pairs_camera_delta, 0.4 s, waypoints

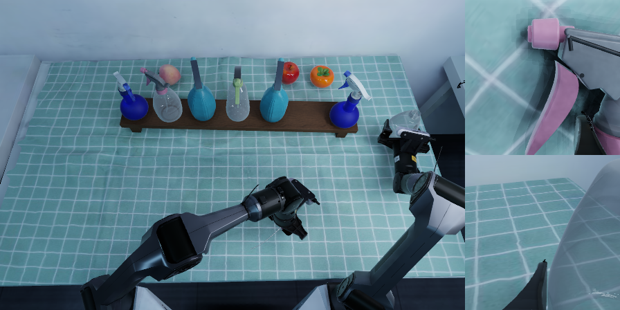R 544 -89 927, 27 -77 58, 96 24 -13, 83. L 148 198 827, 14 49 86, 65 61 -45, 33. Camera 857, -2 -43 -90

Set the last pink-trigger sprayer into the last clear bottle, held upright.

R: position x=-1 y=-3 z=-9 rotation rx=-0.4 ry=+0.0 rz=-0.1 grip=-41 | L: position x=+0 y=-10 z=-14 rotation rx=+0.8 ry=+0.5 rz=-0.4 grip=-33
